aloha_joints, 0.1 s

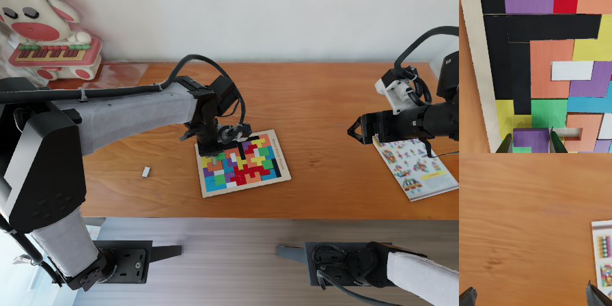R joints -12 76 60 -49 -10 -19, 308 -343 152, 44 9 -89, 17 -98 -1, 92. L joints -39 119 85 -52 3 39, 310 52 29, 3 -9 -100, -98 -21 -1, 29. Camera 53 -1 558, 42 1 -91, 1 -100 0
[-0.681, 2.071, 1.481, -0.907, 0.054, 0.688, 0.31, -0.203, 1.326, 1.042, -0.854, -0.168, -0.330, 1.00]

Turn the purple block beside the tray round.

[-0.672, 2.042, 1.457, -0.909, 0.071, 0.699, 0.24, -0.203, 1.326, 1.042, -0.854, -0.168, -0.330, 0.99]
